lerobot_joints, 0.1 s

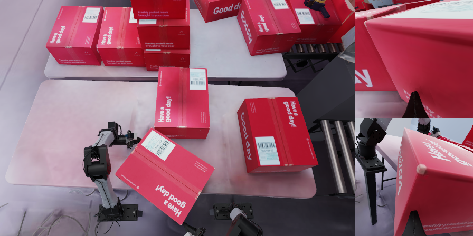R joints 139 104 46 -58 79 101, -56 -41 117, 71 68 -17, 70 -66 27, 0. L joints 6 124 77 -52 76 106, 378 184 100, 6 -97 -24, -99 -4 -12, 0. Camera -17 0 1248, 42 -1 -91, -1 -100 1
{"right_j1.pos": 138.7, "right_j2.pos": 104.2, "right_j3.pos": 46.4, "right_j4.pos": -58.5, "right_j5.pos": 78.8, "right_j6.pos": 100.9, "right_grip.pos": 0, "left_j1.pos": 5.9, "left_j2.pos": 124.2, "left_j3.pos": 77.4, "left_j4.pos": -51.7, "left_j5.pos": 76.2, "left_j6.pos": 105.8, "left_grip.pos": 0}

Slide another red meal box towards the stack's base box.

{"right_j1.pos": 139.4, "right_j2.pos": 102.8, "right_j3.pos": 45.3, "right_j4.pos": -56.5, "right_j5.pos": 78.9, "right_j6.pos": 99.6, "right_grip.pos": 0, "left_j1.pos": 5.7, "left_j2.pos": 123.4, "left_j3.pos": 74.8, "left_j4.pos": -51.4, "left_j5.pos": 78.7, "left_j6.pos": 103.2, "left_grip.pos": 0}
